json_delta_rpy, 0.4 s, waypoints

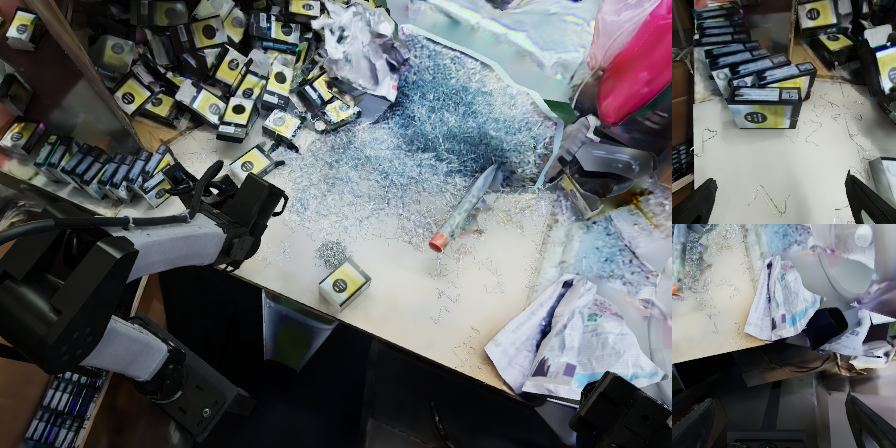R 272 -274 301, 45 2 -89, 1 -100 -2, 92. L 251 385 57, 15 85 -50, 99 -15 5, 91. Camera 89 -42 800, 34 24 -91, 58 -81 0

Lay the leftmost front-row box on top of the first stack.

{"right": {"position": {"x": 0.0, "y": 0.1, "z": 0.2}, "rotation": {"roll": 0.0, "pitch": -0.1, "yaw": 0.0}}, "left": {"position": {"x": -3.7, "y": 78.9, "z": -21.5}, "rotation": {"roll": 8.0, "pitch": 2.7, "yaw": 3.1}, "grip": 1.00}}
